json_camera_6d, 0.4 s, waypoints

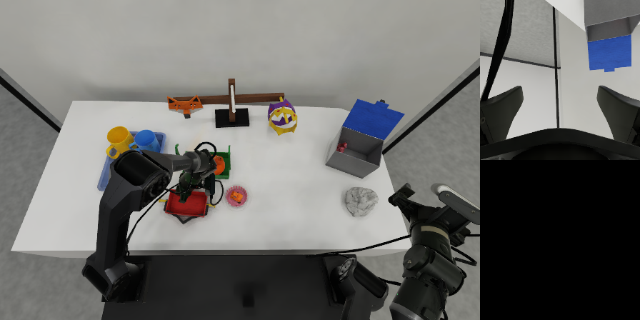R 441 100 554, 56 -36 75, -74 -62 26, 98. L -218 110 858, -52 44 73, 10 -82 56, 25. Camera 859, 2 -46 -89
{"right": {"position": [0.441, 0.100, 0.554], "rotation": [-0.368, 0.696, 0.616, -0.743, -0.618, 0.255], "gripper": 0.098}, "left": {"position": [-0.218, 0.110, 0.858], "rotation": [-0.848, -0.365, -0.384, 0.099, -0.821, 0.562], "gripper": 0.025}}

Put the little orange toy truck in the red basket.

{"right": {"position": [0.441, 0.100, 0.554], "rotation": [-0.368, 0.696, 0.617, -0.744, -0.618, 0.254], "gripper": 0.099}, "left": {"position": [-0.116, 0.125, 0.816], "rotation": [-0.917, -0.396, -0.042, 0.320, -0.795, 0.515], "gripper": 0.038}}
